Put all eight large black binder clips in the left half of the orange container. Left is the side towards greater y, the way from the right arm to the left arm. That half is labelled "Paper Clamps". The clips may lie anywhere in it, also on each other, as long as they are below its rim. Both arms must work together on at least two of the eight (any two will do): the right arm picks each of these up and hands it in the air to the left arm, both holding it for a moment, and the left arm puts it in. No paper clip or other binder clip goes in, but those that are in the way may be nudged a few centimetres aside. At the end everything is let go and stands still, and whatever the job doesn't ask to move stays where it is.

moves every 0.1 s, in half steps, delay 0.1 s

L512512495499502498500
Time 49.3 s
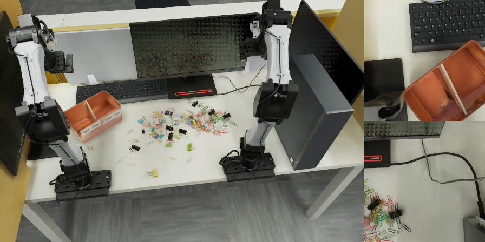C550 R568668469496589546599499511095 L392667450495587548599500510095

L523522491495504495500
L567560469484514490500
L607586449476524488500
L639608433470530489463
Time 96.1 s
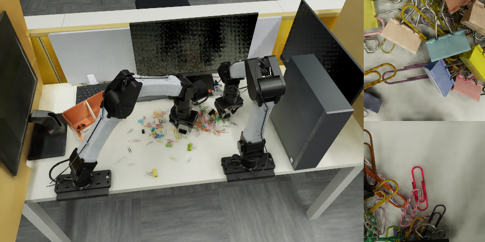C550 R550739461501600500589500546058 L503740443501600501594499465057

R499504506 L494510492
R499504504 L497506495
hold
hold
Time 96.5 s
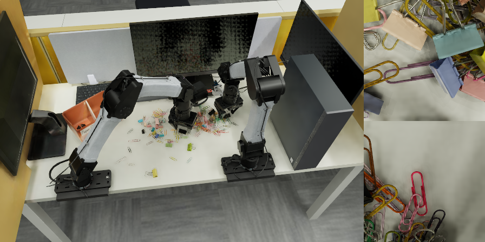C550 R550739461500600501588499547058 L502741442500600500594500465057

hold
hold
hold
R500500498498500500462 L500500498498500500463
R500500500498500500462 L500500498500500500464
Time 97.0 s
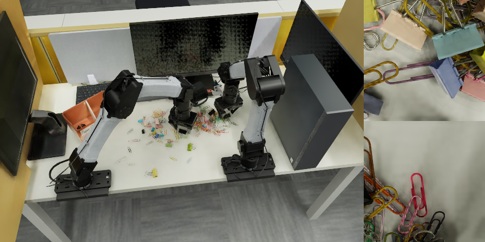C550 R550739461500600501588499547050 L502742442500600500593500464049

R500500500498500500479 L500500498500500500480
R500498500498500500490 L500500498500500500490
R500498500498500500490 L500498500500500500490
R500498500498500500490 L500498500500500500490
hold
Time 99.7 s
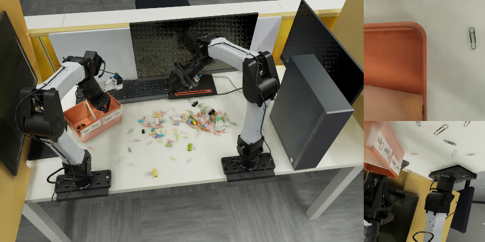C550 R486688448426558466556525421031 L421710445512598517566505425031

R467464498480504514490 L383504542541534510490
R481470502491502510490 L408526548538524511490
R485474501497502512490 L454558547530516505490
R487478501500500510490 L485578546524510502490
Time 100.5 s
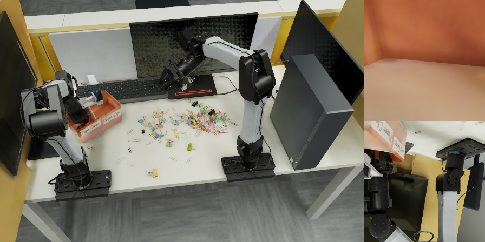C550 R481684447423550462552516416031 L400730448509596527557517419031

R496490501 L509514525511502496490
R500494500 L507502520511502496490
R502496499 L508494516509502496490
R502496499 L509492514509502496490
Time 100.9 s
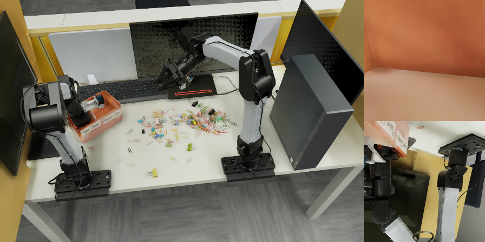C550 R479683447421548462552518416031 L400736449509596527556518419031

R502498499 L509490513507502496490
R502496499 L509490513507502496490
R502498499 L509492513507502496514
R502498499 L507490512507502496507
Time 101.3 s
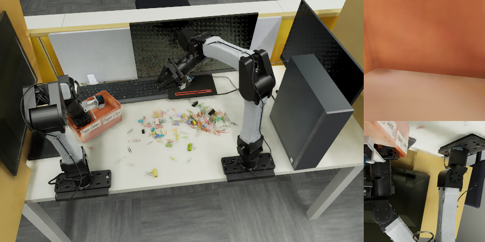C550 R479683447421548462552518416031 L400736449509596527556518419032

L507492512507500496500
L506492510507500496500
L502494507
L501494502
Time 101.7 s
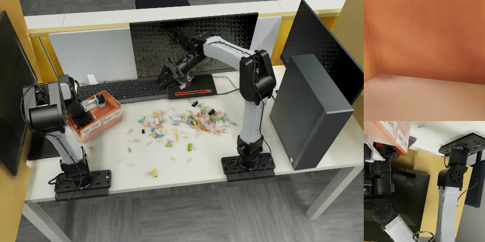C550 R480682447421548462552519416031 L401735450511595529556519419038

L500496500
hold
hold
hold
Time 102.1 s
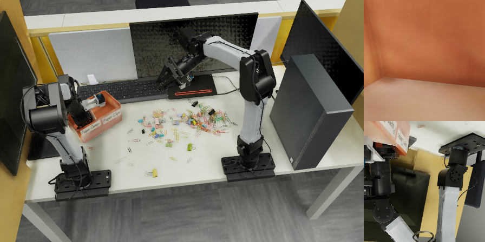C550 R480682447421548462552519416031 L401735451511594531555520419038

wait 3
L501490486492500500500
L505482470486502497500
L505440462486504499500
L503402464488506499500
L522362478504524507500
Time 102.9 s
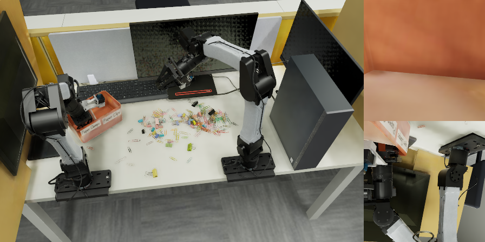C550 R480682447421548462552519416031 L402733448512595527556516419038

L542350481515542514500
L587364482528568521500
L617382485536586529500
L636404489542594531494
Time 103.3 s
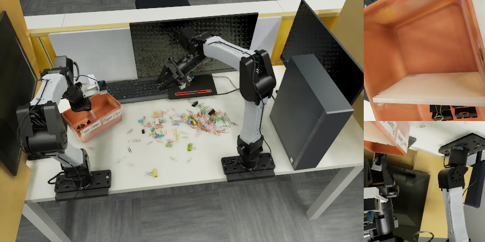C550 R480682447421548462552519416031 L411707447514591540534533412038

L637414496548594532494
L637416502555592529500
L640410509562590525500
L645402512568588518500
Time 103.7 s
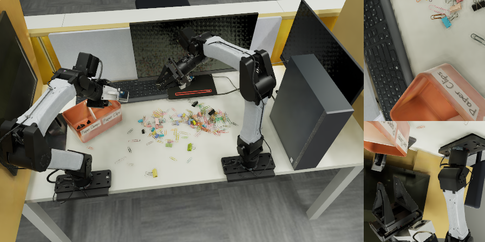C550 R480682447421548462552519416031 L437695443528583548481554418033

L651396515573588513500
L645400512570580508500
L641404511567574504500
L606426513551554502500
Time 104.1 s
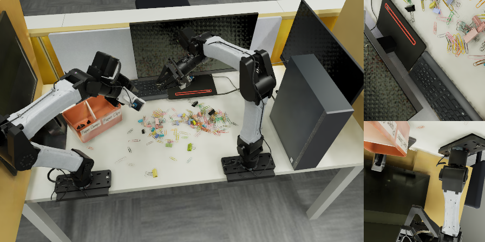C550 R480683447421548462552519416031 L459685440548571551449570450032

L577442514537536499500
L541458516523518497500
L523468514515508497500
L516474512511504496500
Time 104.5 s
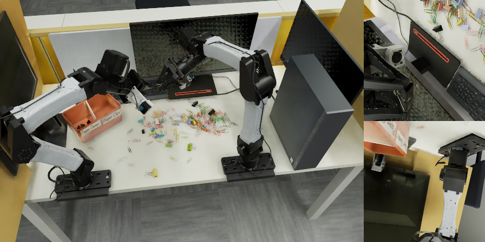C550 R480683447421548462552519416031 L471679439559563550439576476032

L514476511509502498500
L511476513509502496500
L511476513509502496500
L511476513509500498500
L511476513507500498500
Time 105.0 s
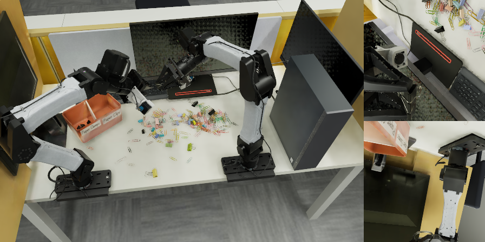C550 R480683447421548462552519416031 L472679439559563550439576477032

L509480513507500498500
L504486511
L499496506
L497498503
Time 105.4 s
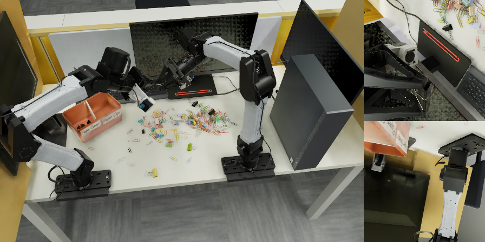C550 R480683447421548462552519416031 L474676440561561551440577480032

hold
hold
hold
hold
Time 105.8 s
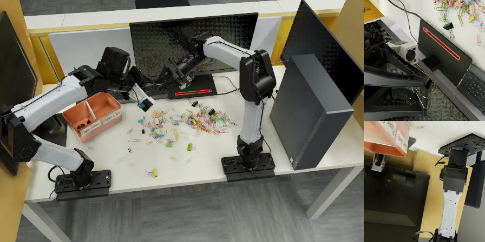C550 R480683447421548462552519416031 L473676441561560552440577480032

hold
L501500504
L502498509500500498500
L510504517
L517510523503500497500
L525518526
L528522527
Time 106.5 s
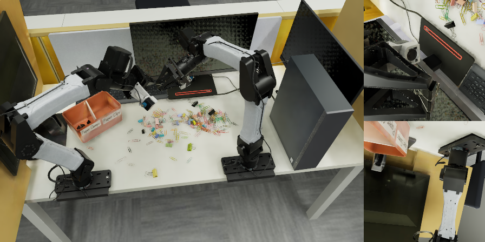C550 R480683447421548462552519416031 L475676443561560552440578481032

L529530525
L527538523
L524542518
L519542515498500501500
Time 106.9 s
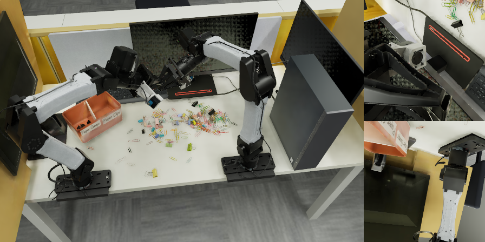C550 R480683447421548462552519416031 L479679448561559553441578482032

L513534507
L507528504495500503500
L502524499
L500522498
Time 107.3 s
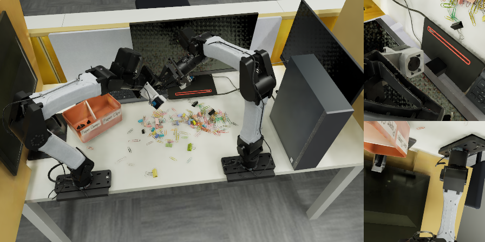C550 R480683447421549462551519416031 L481682449561559553440578482032

L499520498
L499518498
L499518498
L499518498
L499516498496500501474
L499514498496500501474
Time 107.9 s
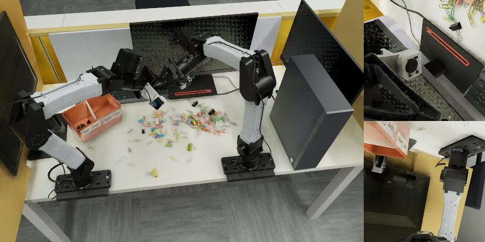C550 R480683447421549463551518416031 L482683449561560552440578481026

L500506498498500500487
R496494499 L502498499499500498494
R496494499 L502498499499500498494
R496494499 L502498500499500498493
R496494499
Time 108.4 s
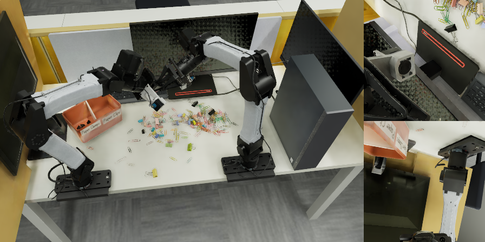C550 R480683447422549463551517416031 L481684449560561552439577481013

R498496500
R498496500
R498494500
R496496499
R498496500
R498496500
R498496500
R498496500
R498496500
R498496500
R498496500
R498496500
R498496500
R498496500
R498496500
R498496500
R498496500
R498496500501498504515
R498496500501498504515
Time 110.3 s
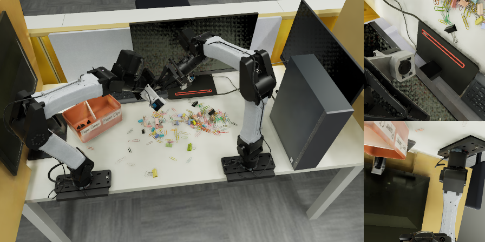C550 R480683447421549462551517416033 L482684449560561551439577480013

R498498501501498502511
R505510503499502494500 L494498499505500505490
R507514504498504489500 L492496500507500506490
R507514504498504489500 L492496500507500506490
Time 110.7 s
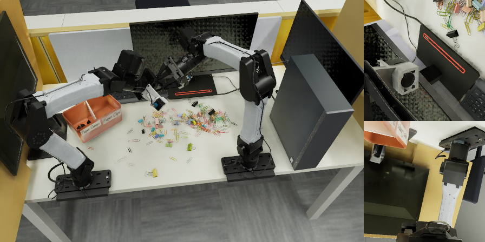C550 R479681447420544460552522418045 L483685449562561550441578478013

R510514500496504489500 L489498502507500506490
R511514496496502489500 L490498500505500505490
R528506503502498490500 L485502494501498506490
R545498511508496492500 L482506490497498505490
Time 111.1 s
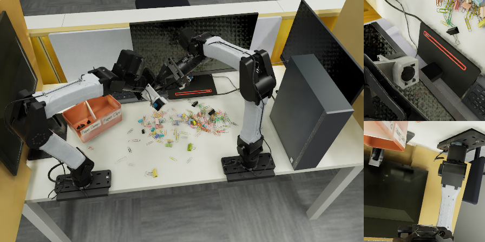C550 R480682446421546460553520418045 L482684449561560551440578480013

R567514530535488492500 L456510479486486507490
R583538547558484489500 L431512471475474509490
R593578551585468481500 L390530472459448509490
R597600550603456475500 L357546478445424507490
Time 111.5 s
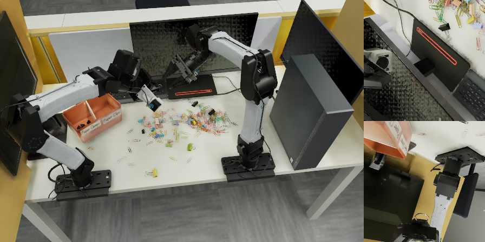C550 R488682451423554466557534425045 L476684446557564552440575473013

R603610541606442468500 L342558483437410506490
R608610538608434462500 L336564481435404505490
R609602543602422459513 L339560478436402501490
R610600547597416453513 L343552477439400498490
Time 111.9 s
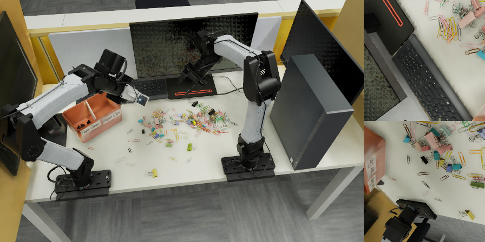C550 R502698456439576479577552463048 L453690446532579552459561433013

R611600551586408449507 L347546478443400497490
R612600549579402445500 L351546479444400495490
R612594547565396442500 L352552481446400493490
R613592543554392439500 L354552484447398491490
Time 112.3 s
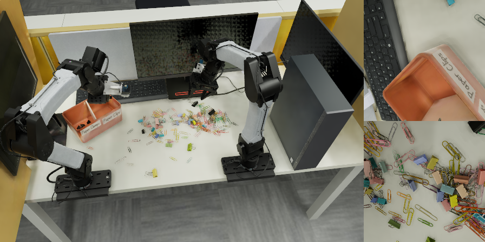C550 R516712460465593491591536520057 L427697446508591541503541409013

R606574538537400441500 L358560493455402489490
R598564530522410442500 L361566504462406489490
R573542522511436455500 L390592511471426491490
R553526513504460468500 L420610518481444493490
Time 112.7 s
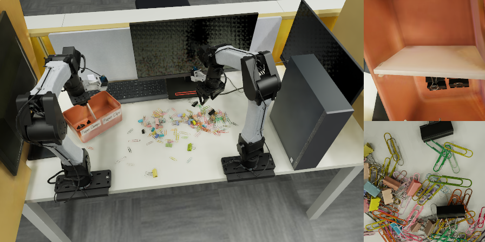C550 R529722465491600500576507565057 L402707447495598521551521416013

R534516506500482482500 L459618515491468496490
R524514502498494489500 L486622509495482497490
R518512500498500491500 L498606500495492497490
R517512498496502493500 L500592498496494499490
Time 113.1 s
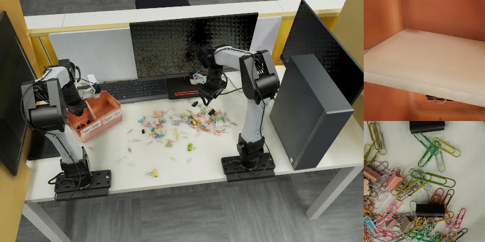C550 R532723467498600502567500574057 L395725449494599513564514425013

R513512497496502493500 L501568494494496499490
R511510496495504495500 L503552488492496498490
R511508496497504495500 L503534486492496498490
R509506496 L504524482490496498490
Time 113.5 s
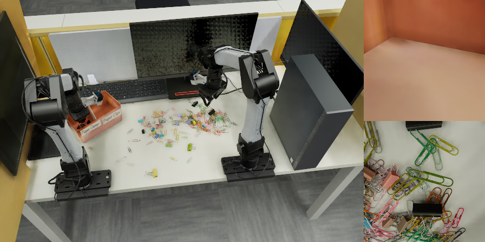C550 R532724467499600501567500574057 L395734449494599513565514425013

R507504496 L505520481488496497490
R505504495 L505518481488496497490
R503504495 L505518479488496497490
R503504495 L505516481490496498490
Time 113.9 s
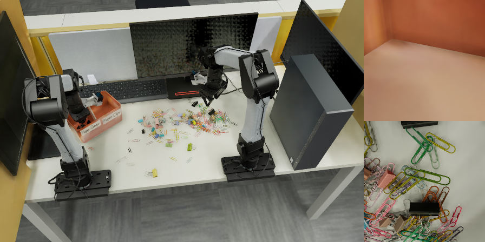C550 R533724467500600501568499574057 L395734449494599513565514426013

R501502496 L505516481490498498514
L505514481490498498514
L504510484492498498512
L503506488494498499500
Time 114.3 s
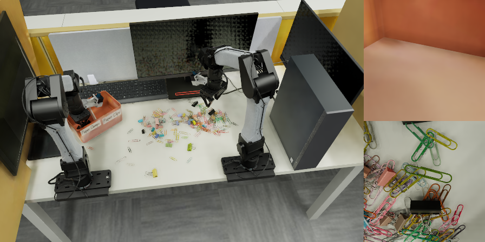C550 R534724466501600500568500573057 L395736448494599511566512426025

L502502492
L501502494
L501502496
hold
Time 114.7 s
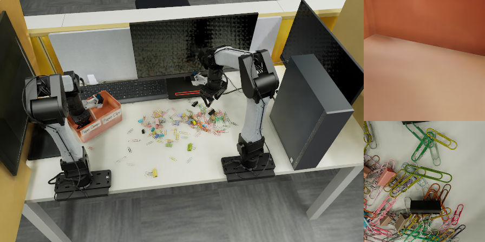C550 R534724466501600500568500573057 L396736447494599509567510426026

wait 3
L503488486494502499500
L507476473488502497500
L508434467486500497500
L508392473490500498500
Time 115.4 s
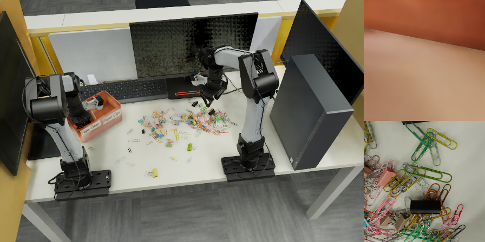C550 R534724466501600500568500573057 L396736443496600503567505426026

L506356491
L506344493504500499500
L506366493504500499500
L506386493504500501500
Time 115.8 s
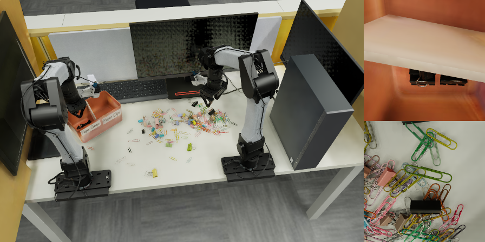C550 R534724466501600500568500573057 L396717444495600505567507426026

L504424499504500499500
L503452505506500499500
L501474502
L501480502
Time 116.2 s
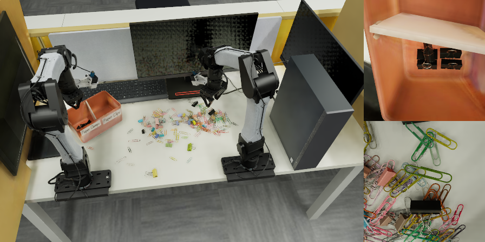C550 R534724466501600500568500573057 L397707445495600506567508426026

L499480506506500499500
L500480508508500500500
L500480510508500500500
L500480510508500500500
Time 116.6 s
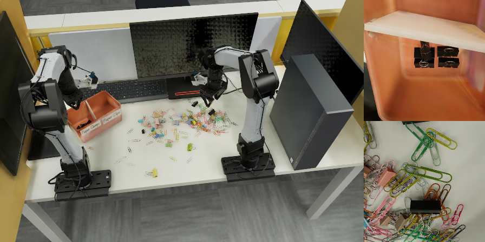C550 R534724466501600500568500573057 L397706444495600505567507426026

L500482508508500500500
L501488504
L502492500
L501496502
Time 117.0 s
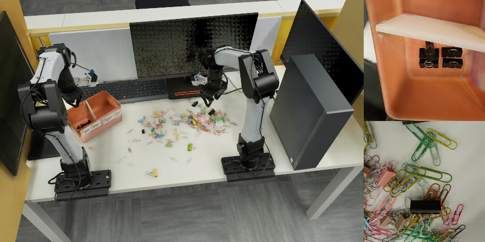C550 R534724466501600500568500573057 L397704445495600508567509426026

hold
hold
hold
hold
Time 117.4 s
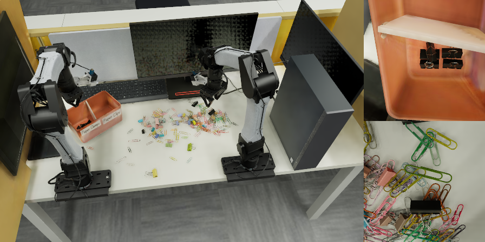C550 R534724466501600500568500573057 L397704445495599509567510426026

R498514508504502501500
R494530515505502503500
R495546513505502503500
R495558511
R498550510504502501500
R498540510
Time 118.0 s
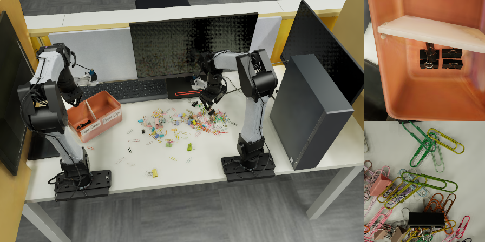C550 R534731466501600499568500573057 L397704445495600509567510426026

R497528514505502503500
R498526510
R498526510
R499526506
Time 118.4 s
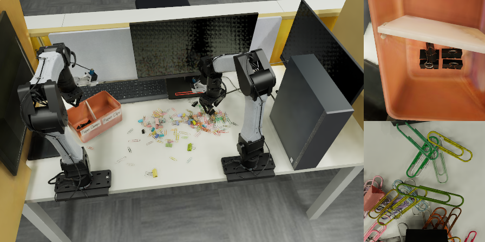C550 R534736466501600500568500573057 L397704445495600509567510426026

R501522506502502500500
R501518504
R501512504
R501508502
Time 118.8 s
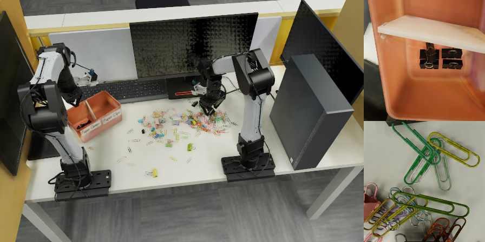C550 R534739466501600500568500573057 L397704445495600509567510426026

R501506504
R501504504
R501504504
R501504504
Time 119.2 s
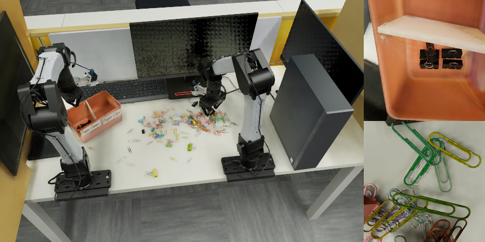C550 R534739466501600500568500573057 L397704445495600509567510426026

R500504502500502500463
R500502502500502500463
R500502500500500500479
R500502500500500500490
